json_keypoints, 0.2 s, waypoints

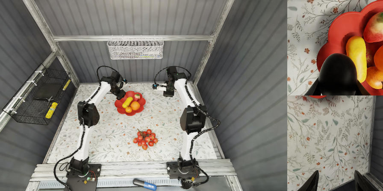R 462 -238 192, 36 11 -93, 93 -14 34, 58. L 521 113 99, 28 -19 -94, -61 -79 -2, 43. Camera -129 -63 893, 63 -1 -78, -2 -100 -1
{"right": {"points": [419.4, -251.9, 302.9, 425.9, -232.8, 178.4, 498.6, -243.6, 205.0]}, "left": {"points": [487.3, 136.0, 212.4, 501.3, 88.1, 98.7, 540.3, 138.2, 100.2]}}

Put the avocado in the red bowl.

{"right": {"points": [419.3, -251.9, 303.0, 425.3, -232.6, 178.2, 499.0, -243.5, 205.3]}, "left": {"points": [493.1, 134.0, 182.0, 516.9, 99.4, 69.2, 530.3, 114.2, 69.2]}}
